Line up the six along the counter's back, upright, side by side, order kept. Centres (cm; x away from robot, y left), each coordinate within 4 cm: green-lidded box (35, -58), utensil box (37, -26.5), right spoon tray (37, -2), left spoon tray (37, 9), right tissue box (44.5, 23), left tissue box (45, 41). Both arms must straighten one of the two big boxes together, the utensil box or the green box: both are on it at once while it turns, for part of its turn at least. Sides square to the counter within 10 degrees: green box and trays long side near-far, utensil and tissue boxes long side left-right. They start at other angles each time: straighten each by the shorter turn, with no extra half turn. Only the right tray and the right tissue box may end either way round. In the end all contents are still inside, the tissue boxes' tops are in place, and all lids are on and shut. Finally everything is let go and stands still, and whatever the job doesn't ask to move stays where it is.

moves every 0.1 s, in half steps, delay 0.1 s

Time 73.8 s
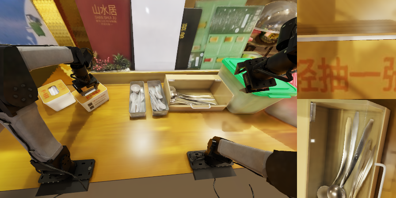C549 R595566332519582554515552416070 L412612362484598513569502572071

L585506541496560495500
L584506540495560494500
L583506538493560495500
L584506537493560495500
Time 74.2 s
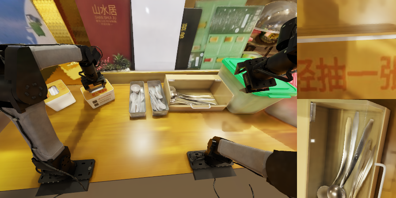C549 R595566332519582554515552416070 L422612368488598516584502554072

L586508533492560496500
L587510530492560496500
L587510527491560495500
L586512526491560495500
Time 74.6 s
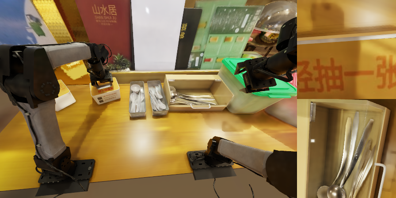C549 R595566332519582554515552416070 L432611374492598518595502531072

L572512519491552495500
L560514510492542496500
L545514502492532496500
L538514500492526496500
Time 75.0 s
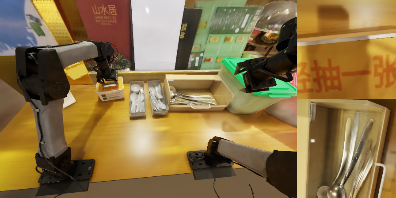C549 R595566332519582554515552416070 L440611378496598518599503511072

L534514498492520496500
L533514496492516496500
L532514495492514496474
L529514494492514496474
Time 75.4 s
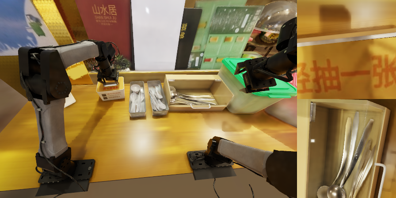C549 R595566332519582554515552416070 L441611379496598517600503508066

L525510495495512497486
L517502499497510497500
L517502499497508497500
L516502497497506497500
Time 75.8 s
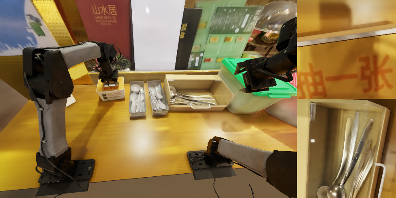C549 R595566332519582554515552416070 L442613378497599515600502504046

L513502497
L507502496
L503502497
hold
